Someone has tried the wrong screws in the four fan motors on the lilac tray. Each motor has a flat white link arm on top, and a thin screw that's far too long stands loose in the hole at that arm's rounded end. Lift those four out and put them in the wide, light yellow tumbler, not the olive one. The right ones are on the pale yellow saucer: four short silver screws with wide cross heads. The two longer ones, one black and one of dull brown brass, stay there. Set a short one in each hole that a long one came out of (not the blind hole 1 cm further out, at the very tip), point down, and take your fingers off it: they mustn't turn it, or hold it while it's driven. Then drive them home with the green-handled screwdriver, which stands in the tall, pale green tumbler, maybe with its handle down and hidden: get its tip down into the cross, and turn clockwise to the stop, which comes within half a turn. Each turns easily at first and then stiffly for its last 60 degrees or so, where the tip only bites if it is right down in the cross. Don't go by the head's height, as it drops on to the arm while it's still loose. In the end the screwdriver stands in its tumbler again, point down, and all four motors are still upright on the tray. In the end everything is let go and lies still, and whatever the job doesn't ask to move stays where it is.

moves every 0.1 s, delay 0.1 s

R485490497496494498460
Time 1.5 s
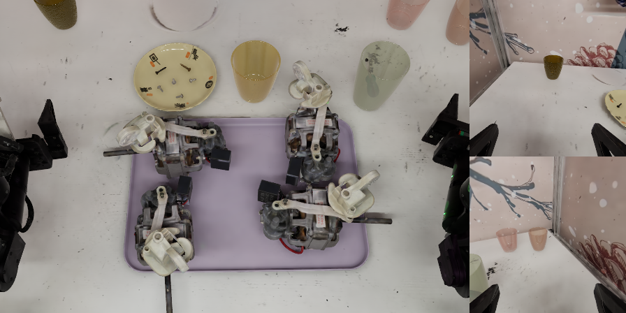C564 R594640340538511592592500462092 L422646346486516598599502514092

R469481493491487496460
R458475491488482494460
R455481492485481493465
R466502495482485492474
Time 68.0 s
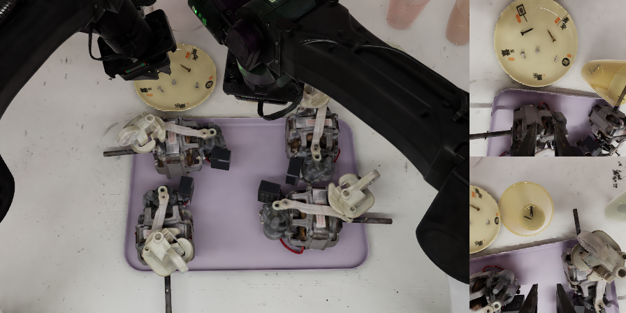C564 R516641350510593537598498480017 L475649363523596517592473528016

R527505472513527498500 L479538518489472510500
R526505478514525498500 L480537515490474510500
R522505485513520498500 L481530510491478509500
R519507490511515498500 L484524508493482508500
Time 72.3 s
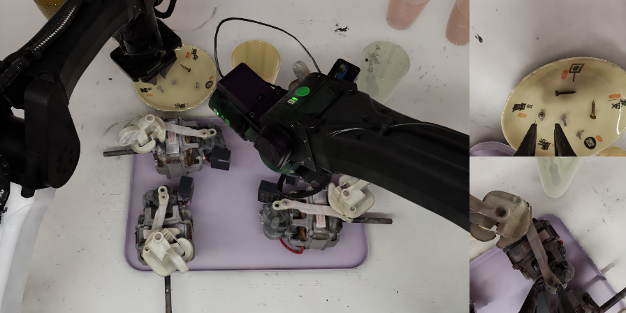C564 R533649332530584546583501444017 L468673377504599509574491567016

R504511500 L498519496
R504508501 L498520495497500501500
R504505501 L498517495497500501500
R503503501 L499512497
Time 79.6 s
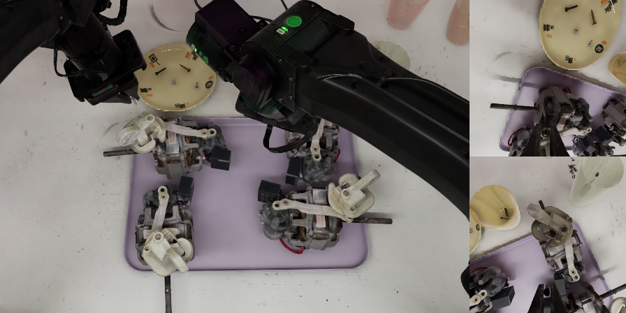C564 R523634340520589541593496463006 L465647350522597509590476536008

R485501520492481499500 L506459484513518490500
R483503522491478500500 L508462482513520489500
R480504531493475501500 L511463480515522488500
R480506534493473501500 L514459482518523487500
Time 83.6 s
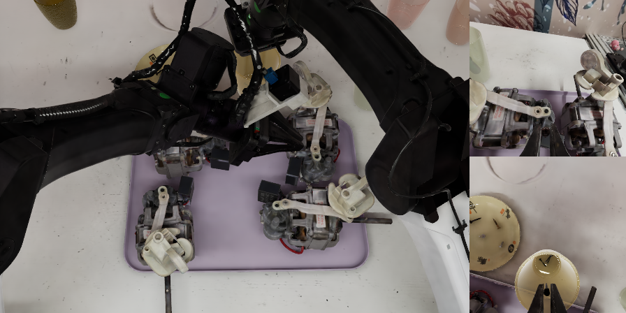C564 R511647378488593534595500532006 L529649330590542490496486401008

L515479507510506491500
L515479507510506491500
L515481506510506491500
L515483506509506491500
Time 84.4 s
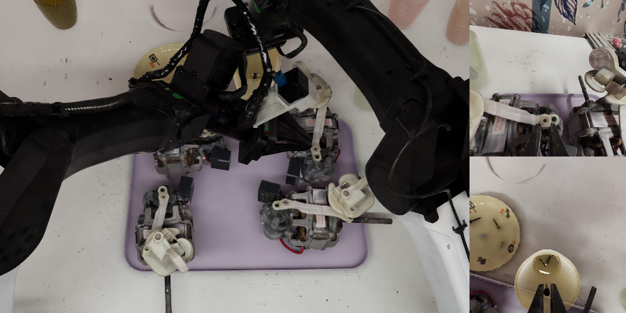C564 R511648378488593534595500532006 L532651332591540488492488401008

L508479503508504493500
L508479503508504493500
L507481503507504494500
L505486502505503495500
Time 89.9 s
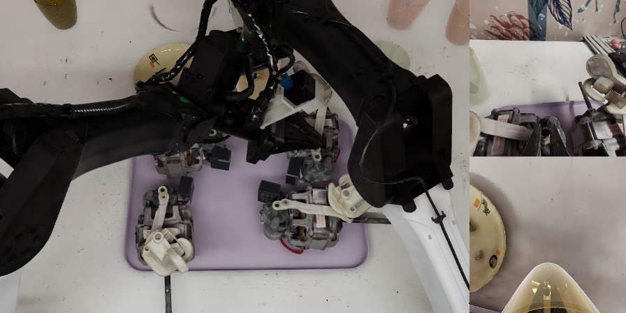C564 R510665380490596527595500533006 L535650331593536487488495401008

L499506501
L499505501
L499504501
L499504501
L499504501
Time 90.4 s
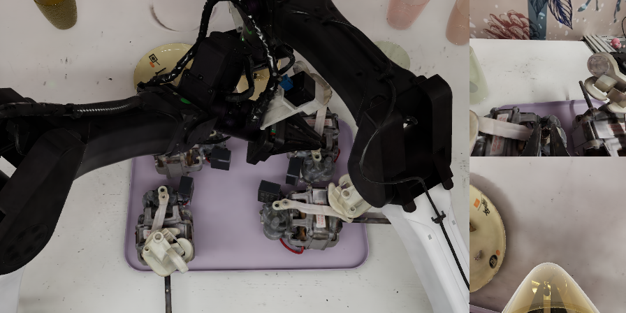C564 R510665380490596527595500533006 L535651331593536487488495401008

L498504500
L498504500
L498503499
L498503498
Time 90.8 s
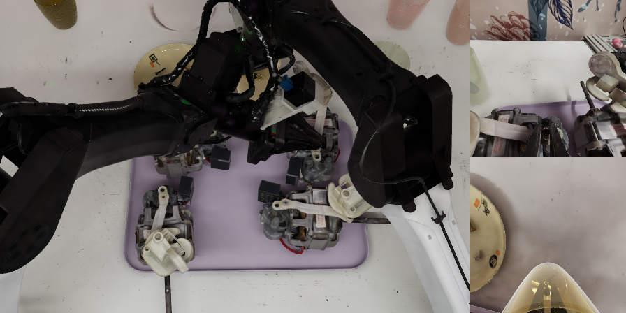C564 R510665380490596527595500533006 L536651332593535488488496401008

L499503498
L499502498
hold
hold
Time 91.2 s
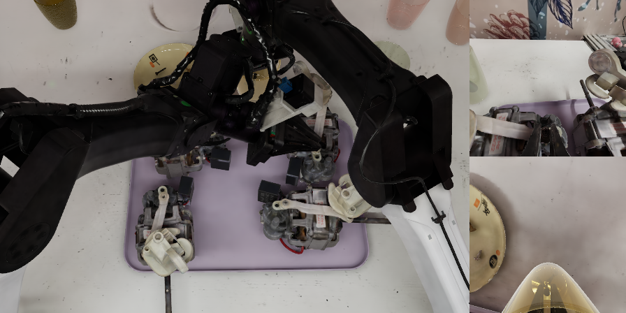C564 R510665380490596527595500533006 L535652331593535488488496401008

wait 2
R500499501501500501514
R500499501501500501506
hold
R500498499
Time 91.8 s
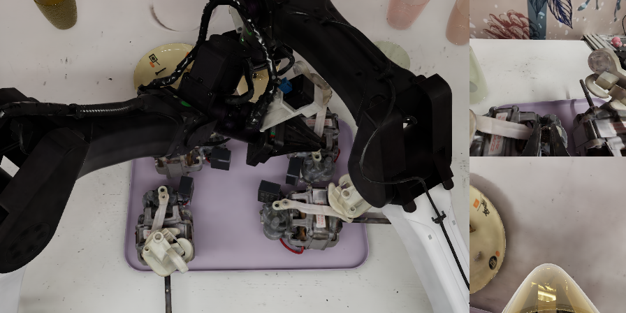C564 R510666380490596527595501533012 L535652331593535487488496401008

R500496500
R500496500
R499497501
R500487499502500501500
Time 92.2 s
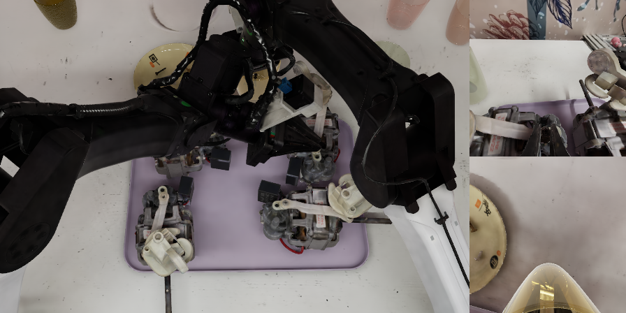C564 R510665380489595528595501533012 L535652331593535487488496401008

R501475497504500501500
R503464495506499501500
R503457495508497501500
R508459493507492500500
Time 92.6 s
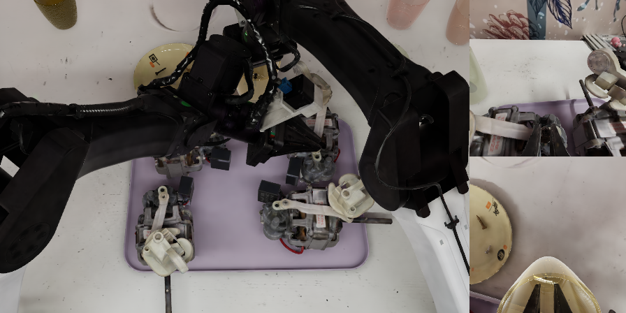C564 R511657379488594531594502533012 L535652331593535487488496401008

R512464491505488497500
R519470490503482494515 L500501499499500500514
R524473489502477492515 L499501499499500500508
R532480487500474491508 L499495499499500501500
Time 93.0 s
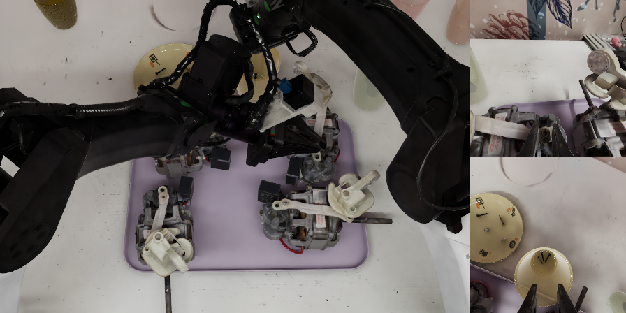C564 R513642377484591538590498544022 L535652331593535487488495401015

R535483485500473490500 L499489499498500501500
R534487484500472490500 L498480500498499502500
R532491483501471491500 L498471503
R529494484501470491500 L494458509499496503495
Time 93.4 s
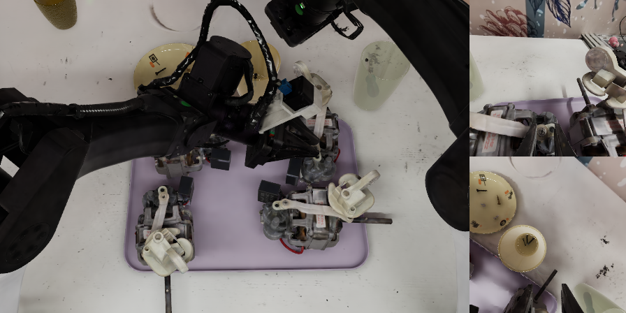C564 R524634374482591537576489564026 L535652330592537486488492401016

R529496484502471492500 L491446515500494503495
R518499490501477494500 L492449516501494501495
R515502490501480495500 L488449522503492501495
R513502492502481496500 L484455525502490503500
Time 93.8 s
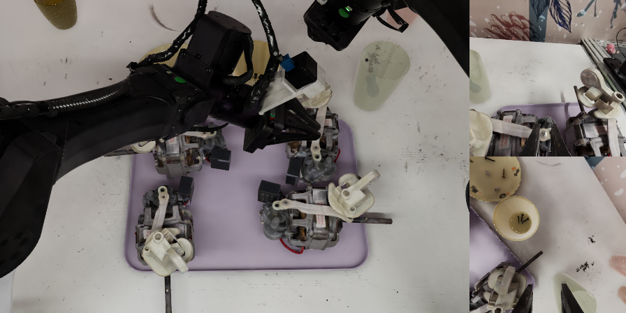C564 R534630370481592535559482579026 L534642332591538487490490401007

R516504490502480496500 L482454528501488504500
R511502494502485497500 L485459523502490503500
R512501497503486498500 L482458524504489502500
R511504497503485498500 L479460526504487502500
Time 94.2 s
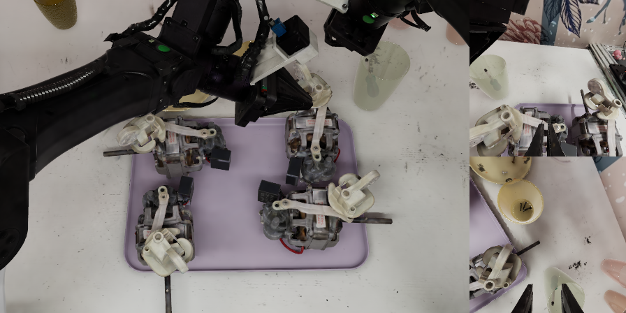C564 R539629368479592534545478586026 L530634339591541493497489401002

R515507494503483497500 L474458532504485503500
R511506496502486498500 L478461528505487502500
R514509495501488498500 L475464530506486501500
R515512493501489499500 L471470529506484502500
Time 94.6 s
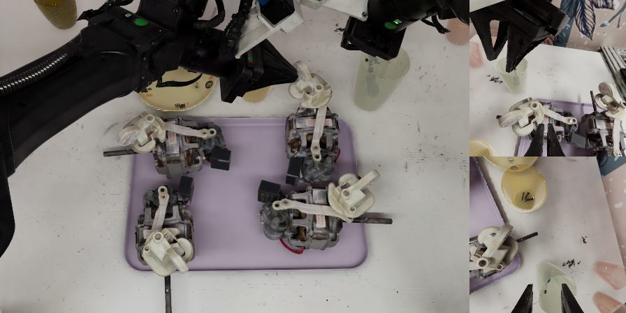C564 R544630366477591535533474591026 L524628347590543503507491401002

R519517489499490498500 L465472535506482502500
R514513492499493499500 L471474528505485502500
R505508498500495500500 L470479528505485502500
R498505500500496501500 L469484527505484502500
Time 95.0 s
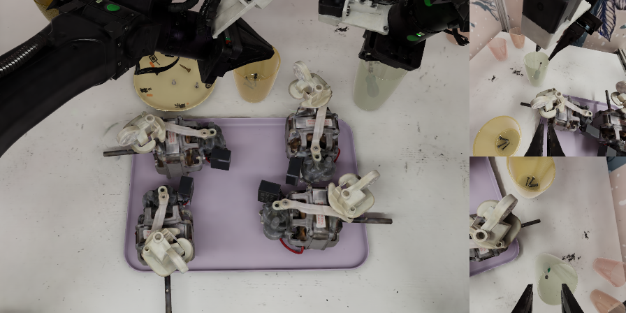C564 R550633363478591534526472592026 L516626355588545515520493402002

R496505499499497501500 L463486531506482502500
R496506498498498501500 L468485525506485501500
R497506497497498501500 L468489526507485501500
R497506498497499501500 L469494525507485501500
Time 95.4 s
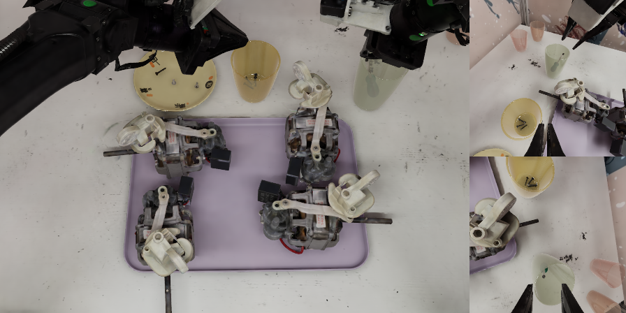C564 R550632364477591535524471593026 L507628362584548525532494405002

R498506498 L464498528507484502500
R499506498 L461502529507483502500
R500506498 L462504529508483501500
R500506498 L465508526508484501500
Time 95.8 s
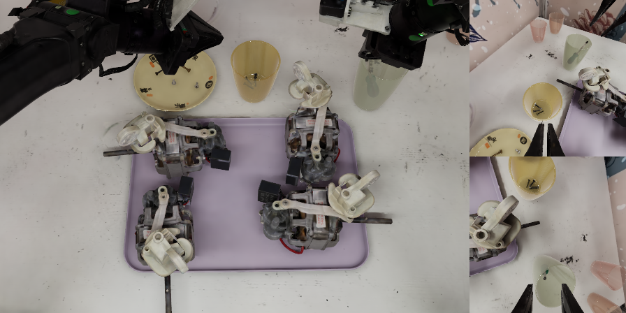C564 R550632364475591534524472593026 L497635368579551535543495410002

R500505499 L469511522508486501500
R500505500 L471512520507487501500
R500504500 L472517518506488501500
R500503501 L479511516506490501500
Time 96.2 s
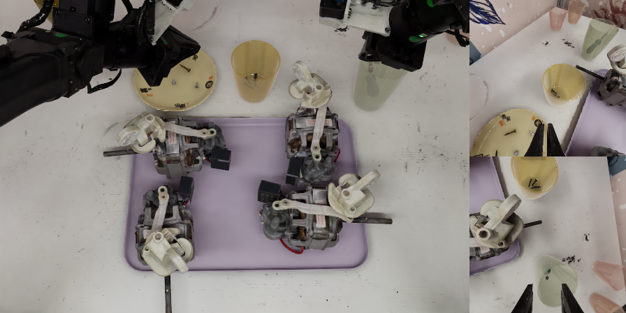C564 R550633363476591533524473593026 L489644371573552543553497415002

R500502501 L480517516505491501500
L480524515504491501500
L477533514502491502500
L479529513502491502500
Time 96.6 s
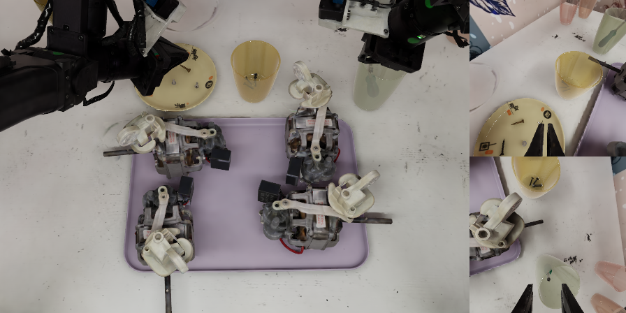C564 R550634363476592532524474594026 L484652372571552548557498418002

L482522513503492502500
L485515513504493501500
L486513512504493501500
L486513511503493501500
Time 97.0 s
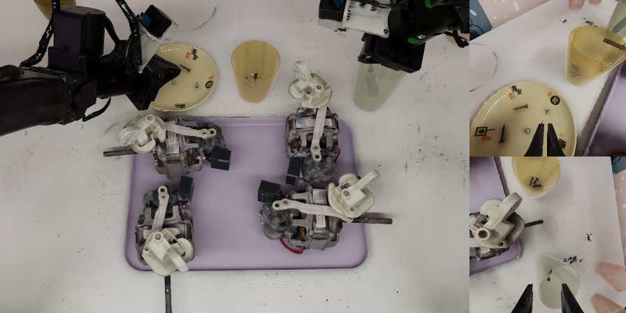C564 R550634363476592532524474594026 L480661372568554550560498420002

L487512510503493501500
L488509510503494501500
L489507510503494501500
L489506510502494501500
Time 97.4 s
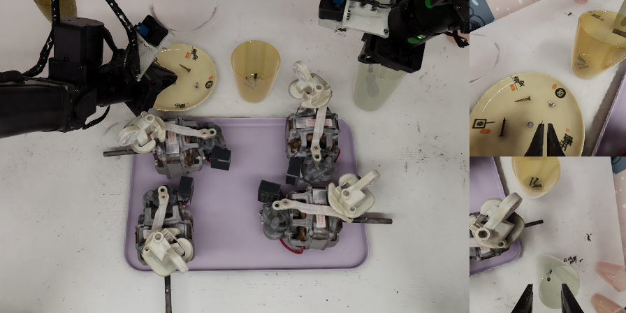C564 R550634363476592532524474594026 L478666372567554551562498421002

L489506510502495501500
L489507509502495501500
L489506508502495501500
L491504508502495501500
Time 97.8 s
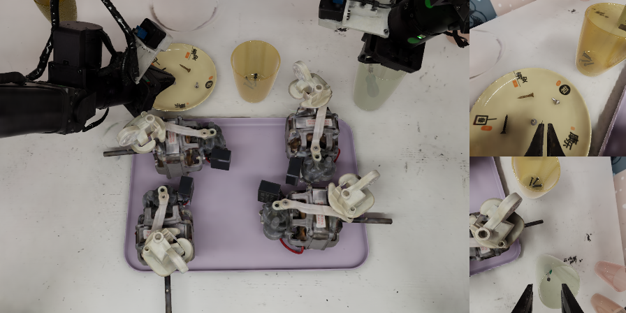C564 R550634363476592532524474594026 L477668373566554552563498422002

L492501508502495501500
L493499509502496501500
L493499508502496501500
L493500508502496501500
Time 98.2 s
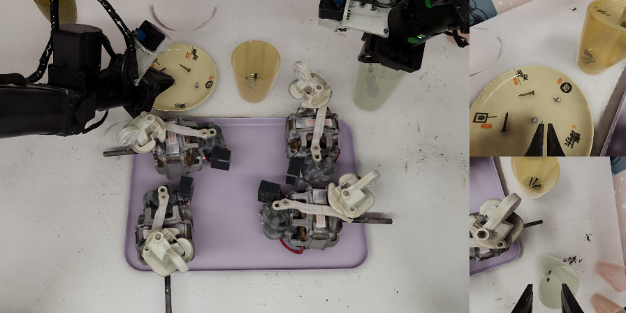C564 R550634363476592532524474593026 L476668373565554553563499423002

L494499507501496501500
L496500505501497500500
L498499503
L499499502
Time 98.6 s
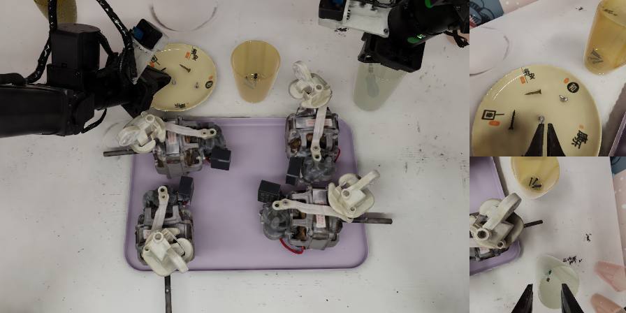C564 R550634363476592532524474593026 L475669374563554555566500425002

hold
hold
hold
hold
L501505502500500500496
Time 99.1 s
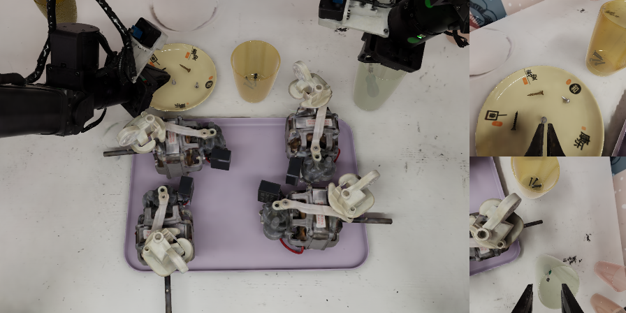C564 R550634363476592532524474593026 L474668375563554556566500425002

L501510504
L502513505
L502510506
L503503507
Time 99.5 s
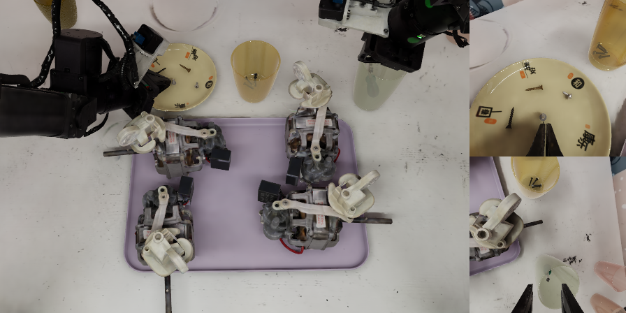C564 R550634363476592532524474593026 L474673375563555555566499425000

L504498509503500500507
L505497508
L506499507
L507499506
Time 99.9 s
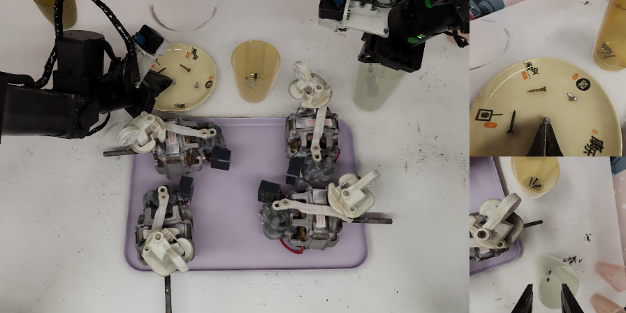C564 R550634363476592532524474593026 L475674377563554556567500425000

L508499506
L509499506
L509499506
L510499505
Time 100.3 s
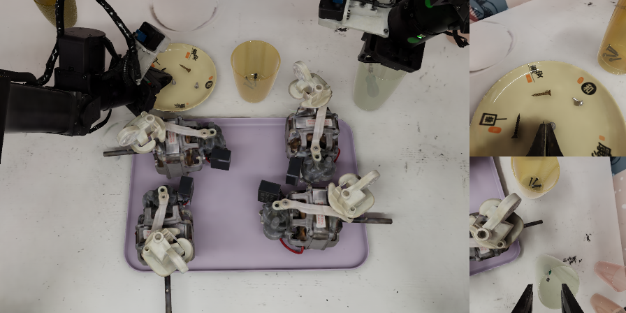C564 R550634363476592532524474593026 L475674378562554557567501426000

L511500505
L511499504
L511498503
L509495501
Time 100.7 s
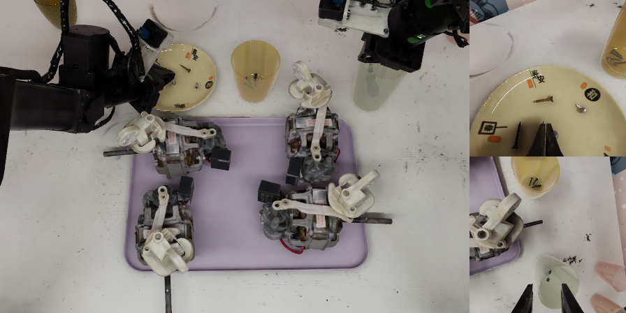C564 R550634363476592532524474593026 L476674380562553557568501426000

L507493499
L504493498499502500516
L502491496499502500516
L503491497500502500510
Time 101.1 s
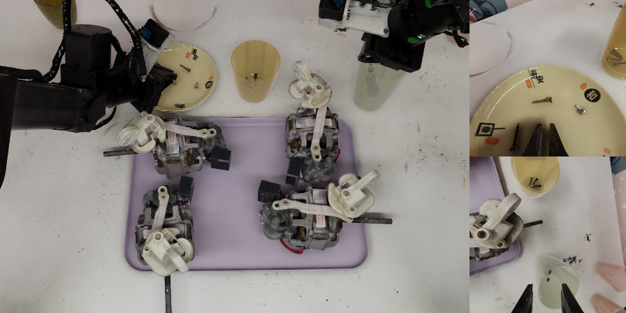C564 R550634363476592532524474593026 L476674380562554557568500426011

L505491496
L506491496
L505491496
L505491496
L505491496
L505491496
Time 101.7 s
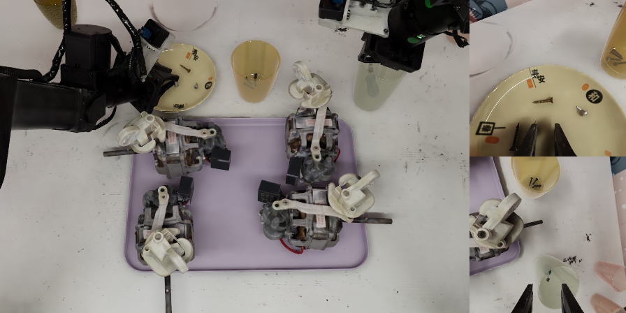C564 R550634363476592532524474593026 L476674380562554557568500426016

L504491497
L503492499
L503493500
L502495501
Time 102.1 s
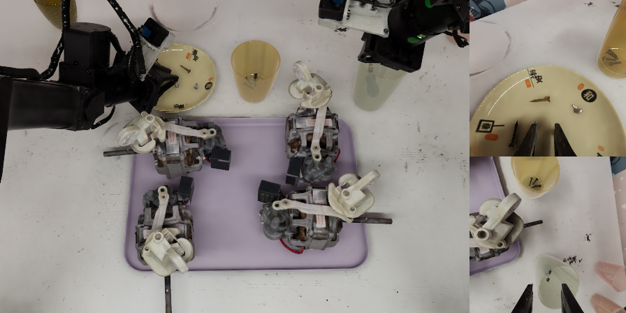C564 R550634363476592532524474593026 L476673379562555556567499426016

L502497501
L502498501
L501498501
L501498501
L501498502
L500498502
L500498502
L500498502
L500498502
L500498501
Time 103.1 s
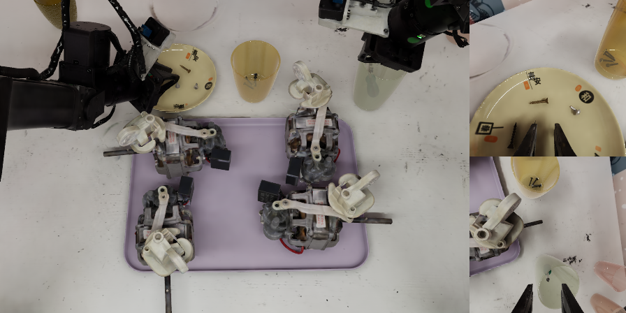C564 R550634363476592532524473593026 L477673379563555555566500425016

hold
hold
hold
hold
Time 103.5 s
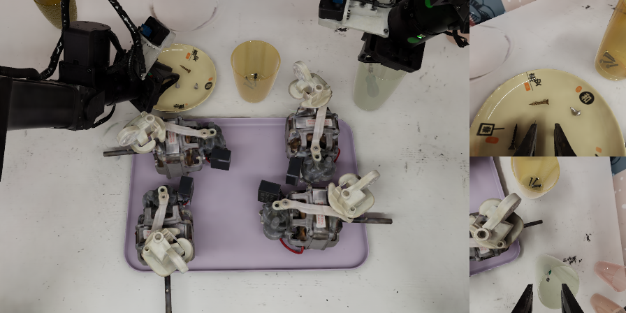C564 R550634363476592532524473593026 L477672379563554556566500425016

L500499499
L501497497
L501498494
L502500491
L501505490
L501509490
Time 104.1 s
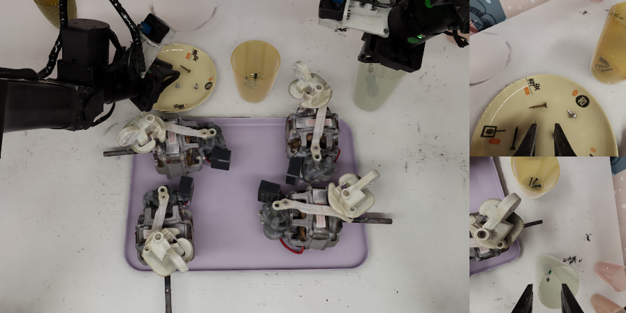C564 R550634363476592532524473593026 L478670378563553557566501425016

L499511493
L499512495
L498513496
L498516496
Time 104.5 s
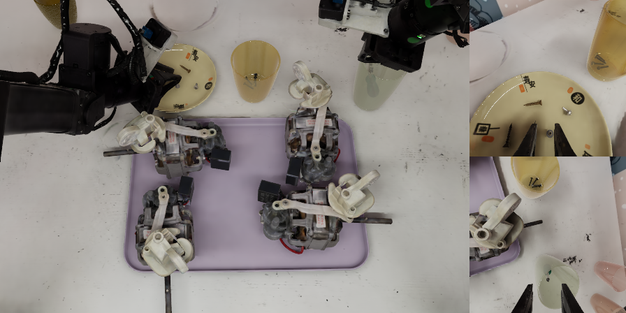C564 R550634363476592532524473593026 L478670377564553556566502424016

L498517495497498501500
L498517495496498501500
L498517495496498501500
L497518495496498501500
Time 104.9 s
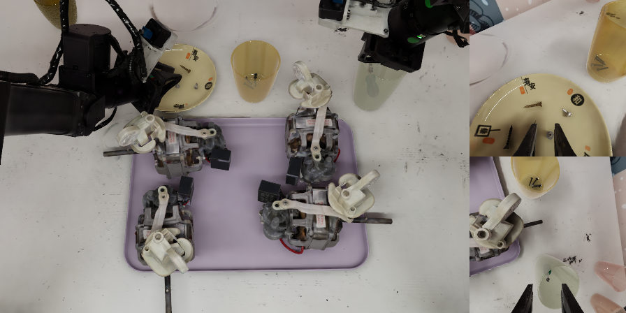C564 R550634363476592532524473593026 L478670377564551557565502424016

L497518496496498501500
L497518496495498501500
L497517496495498501500
L497516496496498501500
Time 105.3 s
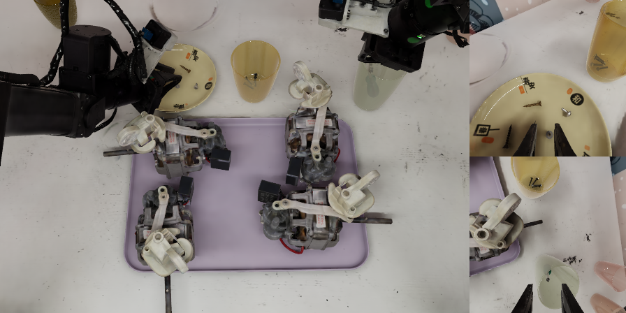C564 R550634363476592532524473593026 L478670377564551557566502425016

L497515496496499501500
L498509498
L499503501
L500500501
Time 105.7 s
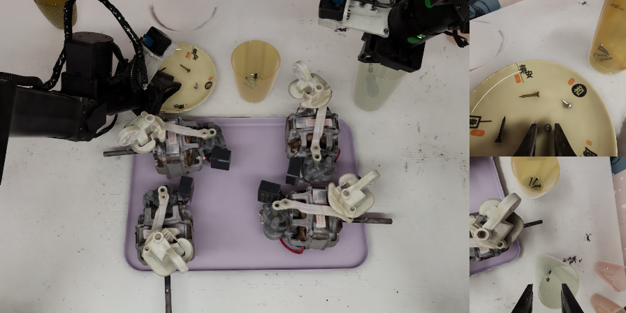C564 R550634363476592532524473593026 L478674376563554556566500425016

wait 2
L501500501
L502500501
L503500501
L503500500500500500495
L503500500500500500495
L502499500500500500495
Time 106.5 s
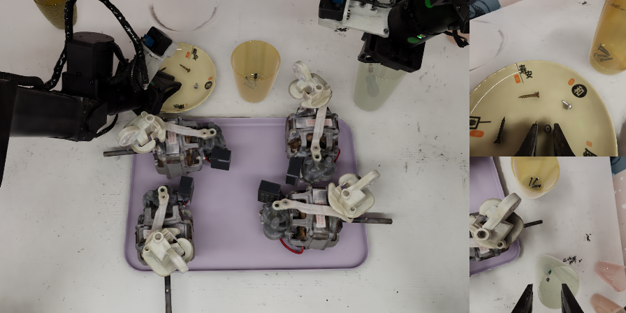C564 R550634363476592532524473593026 L478674376563554556566500425013

L501499501500500500495
L501499501500500500495
L501499501500500500495
hold
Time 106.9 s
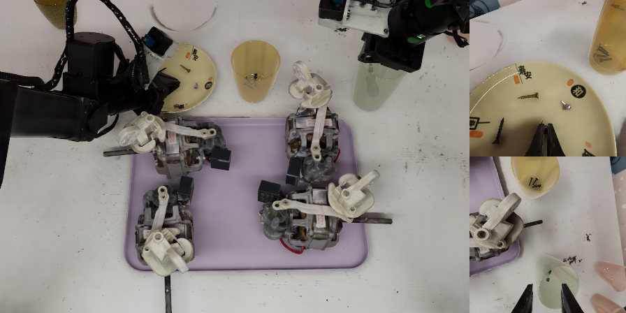C564 R550634363476592532524473593026 L478674376563554556567500425002

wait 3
L501500499500500500507
L500493499
L499486499
L497478498
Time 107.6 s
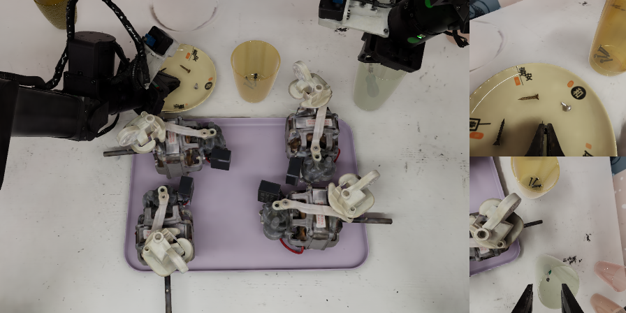C564 R550634363476592532524473593026 L478674376563555556567500426002

L496470497
L496470497
L497472500503501499500
L498478501504501499500
